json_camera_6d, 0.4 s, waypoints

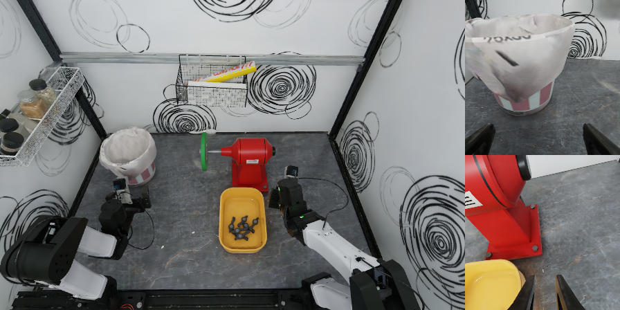R 169 124 870, -3 -26 96, 98 17 8, 23. L -362 125 896, -8 -60 80, 100 -7 5, 91. Camera 883, 1 -64 -76
{"right": {"position": [0.169, 0.124, 0.870], "rotation": [0.188, -0.949, -0.254, 0.982, 0.173, 0.080], "gripper": 0.023}, "left": {"position": [-0.362, 0.125, 0.896], "rotation": [-0.030, -0.797, -0.603, 0.996, -0.074, 0.048], "gripper": 0.091}}

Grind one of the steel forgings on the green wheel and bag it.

{"right": {"position": [0.099, 0.159, 0.865], "rotation": [0.218, -0.959, 0.183, 0.971, 0.232, 0.058], "gripper": 0.023}, "left": {"position": [-0.362, 0.125, 0.896], "rotation": [-0.030, -0.797, -0.603, 0.996, -0.074, 0.048], "gripper": 0.091}}
